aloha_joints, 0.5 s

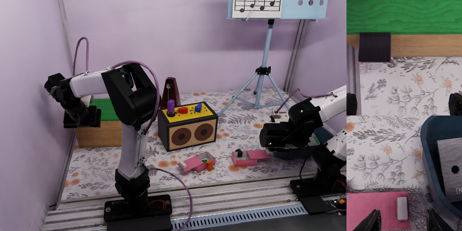R joints 82 60 30 -58 50 85, 148 -188 104, 76 -10 -65, -10 -99 3, 33. L joints 43 78 58 -44 26 43, 281 466 155, 58 -6 -81, -10 -99 0, 71. Camera -568 289 688, 84 -13 -52, -15 -99 1
[0.753, 1.368, 1.017, -0.771, 0.454, 0.748, 0.76, 1.437, 1.042, 0.523, -1.008, 0.872, 1.491, 0.36]

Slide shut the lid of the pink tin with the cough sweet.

[0.682, 1.219, 0.958, -0.926, 0.685, 1.014, 0.77, 1.643, 1.177, 0.412, -0.954, 0.936, 1.758, 0.36]
